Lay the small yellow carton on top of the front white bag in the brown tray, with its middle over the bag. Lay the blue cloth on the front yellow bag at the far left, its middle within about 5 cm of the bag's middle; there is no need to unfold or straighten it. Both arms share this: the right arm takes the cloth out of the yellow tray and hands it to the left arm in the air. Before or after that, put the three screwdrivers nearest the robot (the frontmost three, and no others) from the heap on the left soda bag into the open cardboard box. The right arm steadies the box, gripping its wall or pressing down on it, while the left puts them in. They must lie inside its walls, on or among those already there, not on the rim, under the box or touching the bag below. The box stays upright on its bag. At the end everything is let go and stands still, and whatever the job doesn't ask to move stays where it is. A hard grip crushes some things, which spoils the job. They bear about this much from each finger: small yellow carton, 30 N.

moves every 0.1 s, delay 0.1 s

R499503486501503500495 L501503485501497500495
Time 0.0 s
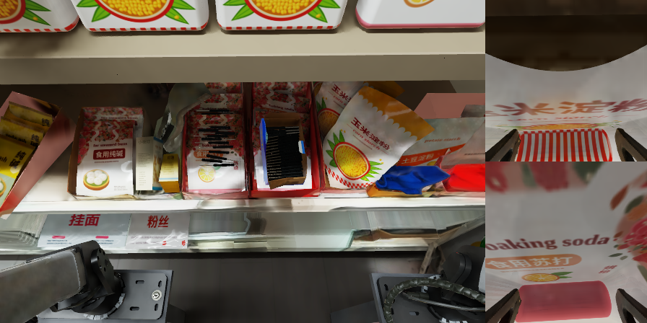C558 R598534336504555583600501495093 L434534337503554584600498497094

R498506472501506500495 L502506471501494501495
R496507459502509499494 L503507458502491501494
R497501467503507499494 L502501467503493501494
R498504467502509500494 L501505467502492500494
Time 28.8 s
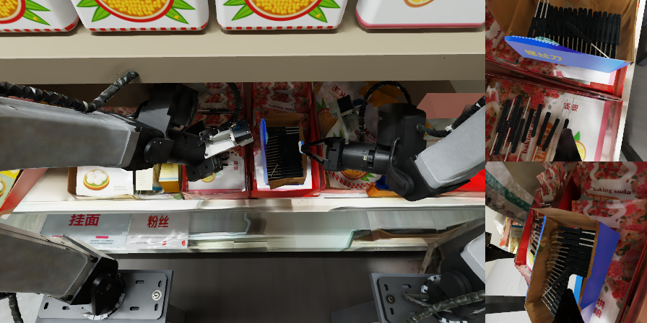C558 R534630339422543546562564545000 L493630332554576536525526407000

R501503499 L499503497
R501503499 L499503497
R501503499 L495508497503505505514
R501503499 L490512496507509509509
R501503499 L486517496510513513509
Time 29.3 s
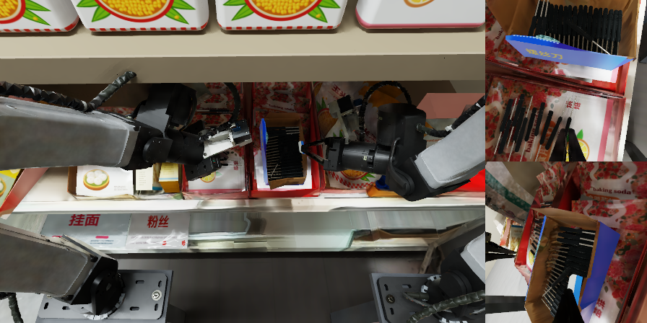C558 R534630339422543546562564545000 L492630333554576536523528407008

R501503499 L485520494511515514500
R501503499 L487516496509512512500
R502503499 L489516499507509510500
R502503499 L491516501506507508500
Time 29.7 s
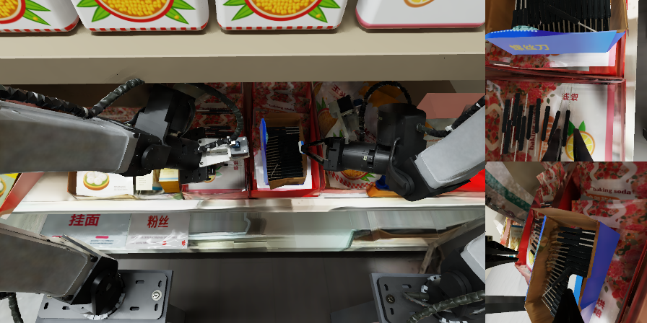C558 R534630339422543546562564545000 L490633332550578537508539408014

R501503499 L491518501505506507500
R501503499 L491518500504506507500
R501503499 L492516501504506507500
R501503499 L493515501504506507500
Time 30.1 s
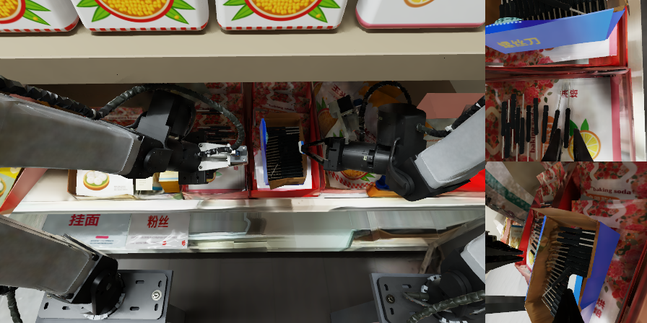C558 R534630339422543546562564545000 L489636333548579538500544410014

R501503499 L493513499503504505500
R501503499 L493511498501503504500
R501503499 L493509497500501503500
R501503499 L494509497
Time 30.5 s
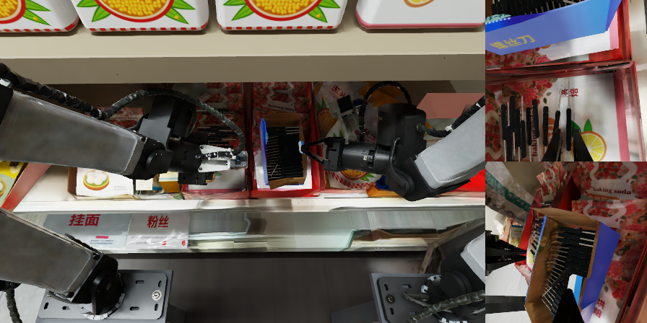C558 R534630339422543546562564545000 L489637333548579539495547412014

R502503499 L494509497
R502503499 L494509496
R501503499 L494508496
R501503499 L496505497
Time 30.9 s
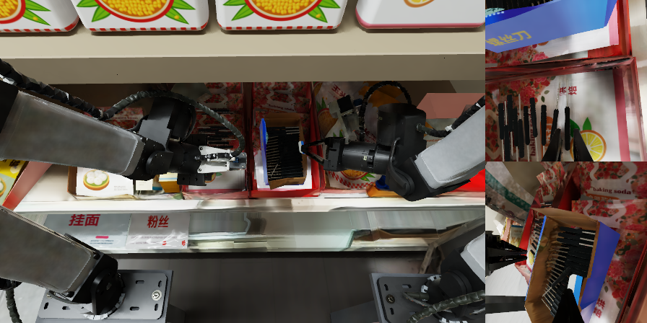C558 R534630339422543546562564545000 L488638333547579539494547412014

R501503499 L499503499
R501503499 L500501499
R501503499
R501503499
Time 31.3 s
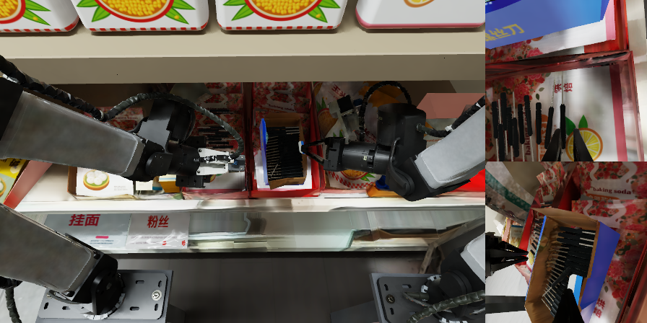C558 R534630339422543546562564545000 L487639333546580539494546412014

R501503499
R501503499 L501502501
R501503499 L501504503
R502503499 L501505503
R502503499 L501505504
R501503499 L501503506
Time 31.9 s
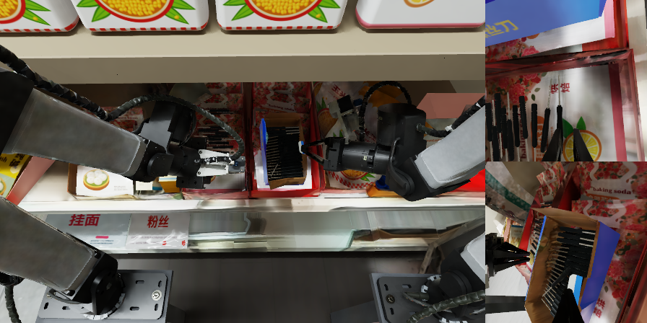C558 R534630339422543546562564545000 L487641333545581538494546411014

R501503499 L502503506
R501503499 L502503506502500499500
R501503499 L500500500500500500500
R501503499
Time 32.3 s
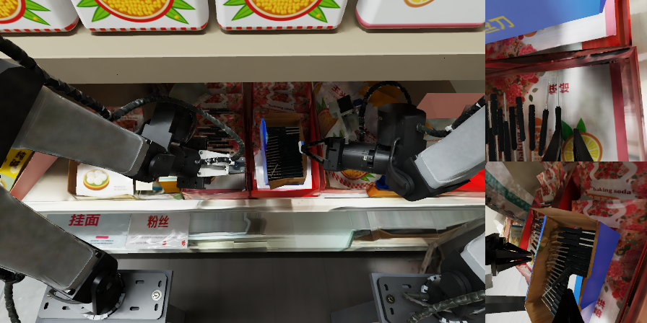C558 R534630339422543546562564545000 L487642333545581538494546411014

R501503499 L500499500
R501503499 L499499499
R501503499 L499498499
R501503499 L499498499
R501503499 L499500497499500500495
R501503499 L499502496498500501495
R502503499 L499503496498500501495
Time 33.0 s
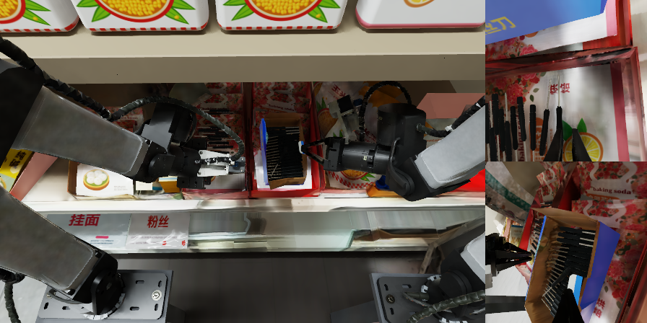C558 R534630339422543546562564545000 L487642333546580538494546411010

R502503499 L499503495498500501495
R501503499 L499503495498500501495
R501503499 L498504494497500501500
R501503499 L498504494497500501500
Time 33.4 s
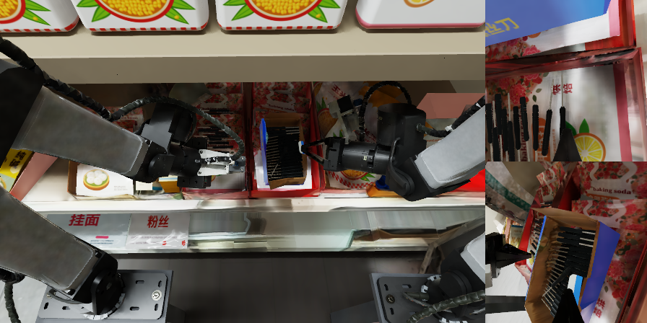C558 R534630339422543546562564545000 L487641334546580539494547412000

R501503499 L498504494497500501500
R501503499 L498501493497501501507
R501503499 L498499492497501501500
R501503499 L499497494
R501503499 L502494499
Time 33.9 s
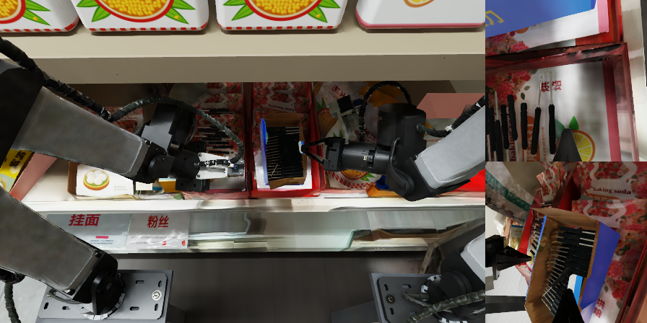C558 R534630339422543546562564545000 L486643331544582536493543410000

R501503499 L503493502
R502503499 L503493503
R501503499 L503493504
R501503499 L503493504
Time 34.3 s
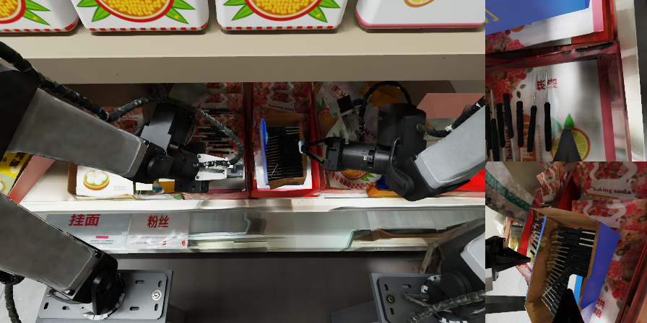C558 R534630339422543546562564545000 L486643331544583535493542410000

R501503499 L503494504
R502503499 L503495504
R502503499 L502497503
R501503499 L502497503
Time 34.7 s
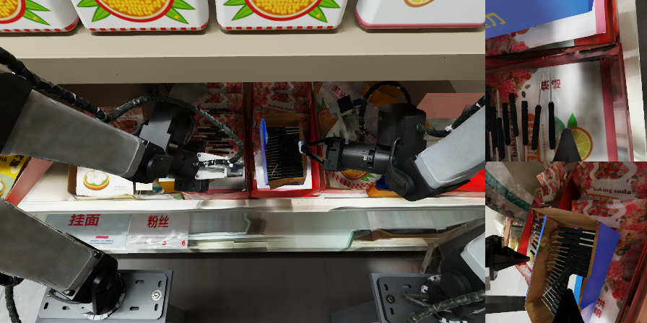C558 R534630339422543546562564545000 L486642331544582536493543410000

R501503499 L502497503
R501503499 L503497502
R501503499 L503497502
R501503499 L502498502
R501503499 L501498502
R501503499 L501499502
R501503499
R501503499 L502499501
R501503499
R501503499 L501496501500500500514
R501503499 L500494501500500500514
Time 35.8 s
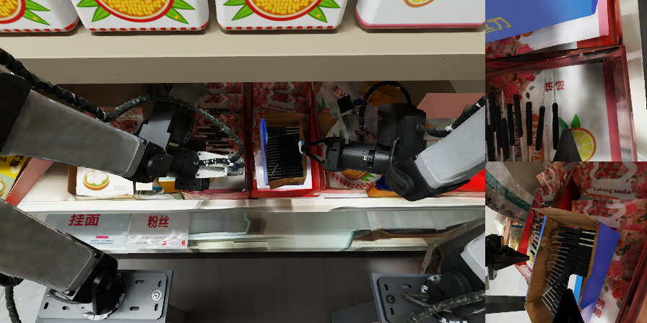C558 R534630339422543546562564545000 L487641332545581537493544411003

R501503499 L501493502500499499516
R501503499 L502495503501498499508
R501503499 L502497503501497498505
R502503499 L501499503501497498500
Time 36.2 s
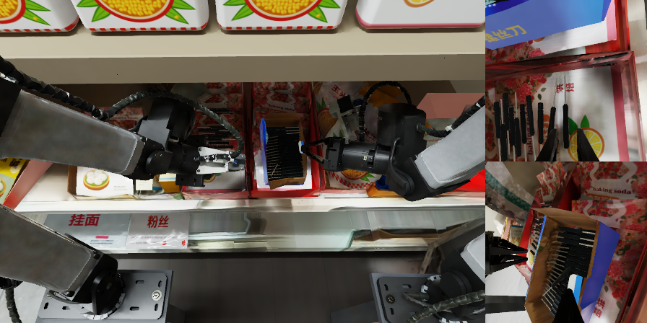C558 R534630339422543546562564545000 L487639333546580539494547412021

R502503499 L500499503500497499500
R501503499
R501503499 L499502500
R501503499 L498502500
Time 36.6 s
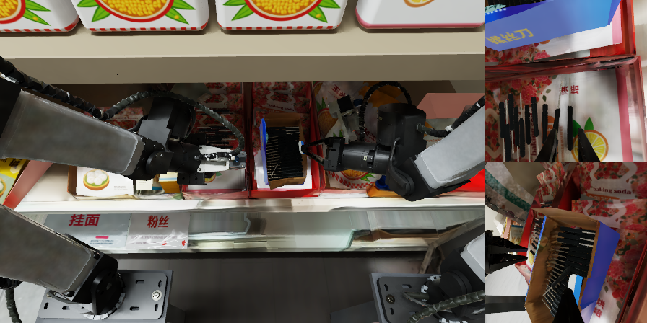C558 R534630339422543546562564545000 L488638334547579540495548412022

R501503499 L498502500
R501503499 L499502500
R501503499 L499502500
R502503499 L499502500
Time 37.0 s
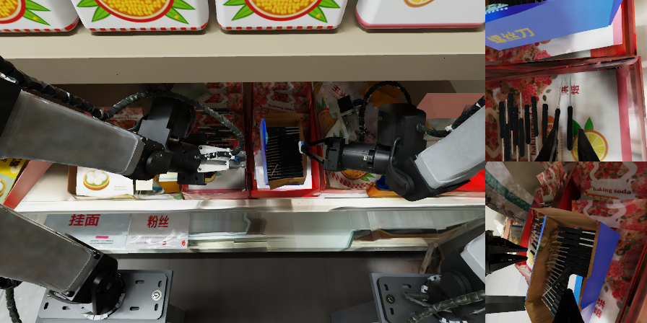C558 R534630339422543546562564545000 L488638334547579540496547412022

R501503499 L498502500
R501503499 L498502500
R501503499 L499501500
R502503499 L499501500
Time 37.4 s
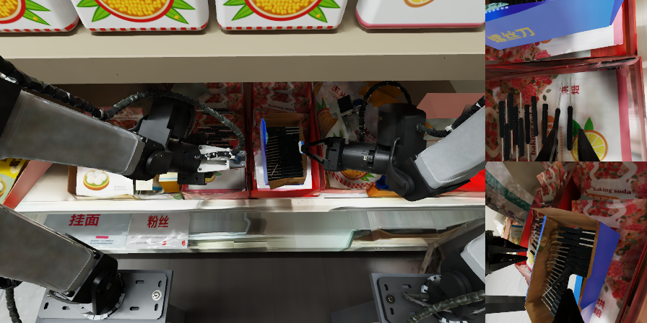C558 R534630339422543546562564545000 L488638334547579540497547412022

R502503499 L499501499
R501503499 L499502499
R501503499 L499502499
R501503499 L499502498
R501503499 L500501499
R501503499
R501503499
R501503499 L500504499
R501503499 L500507499
R501503499 L500507500
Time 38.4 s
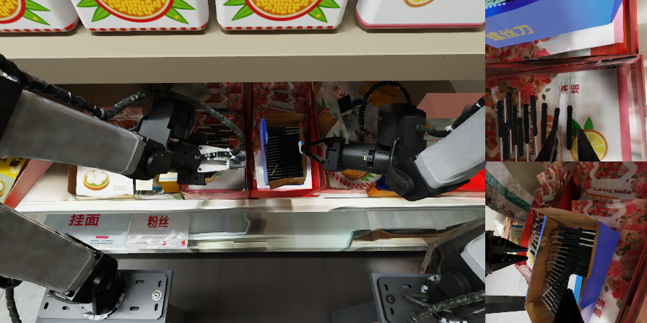C558 R534630339422543546562564545000 L488639334546579540497546411022

R501503499 L501506502
R501503499 L501505503
R502503499 L500505503
R502503499 L500504503
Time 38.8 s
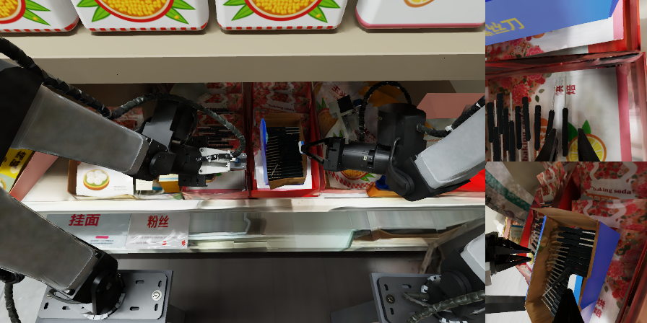C558 R534630339422543546562564545000 L488641334545580539496545411022

R501503499 L501503503
R501503499 L501503503
R501503499 L501504503
R501503499 L500500500500500500500
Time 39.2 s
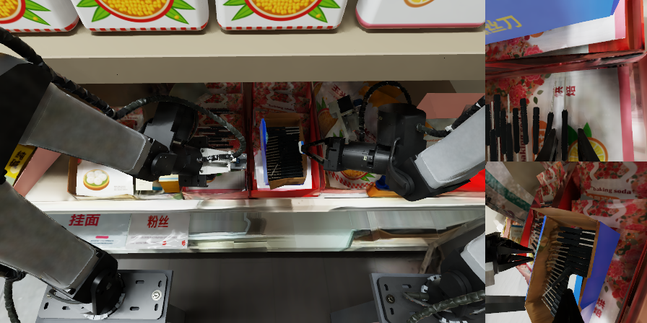C558 R534630339422543546562564545000 L488642335546580539496546411022

R501503499 L500500500
R501503499
R501503499
R501503499 L499502499499500501495
R502503499 L499505498499500501495
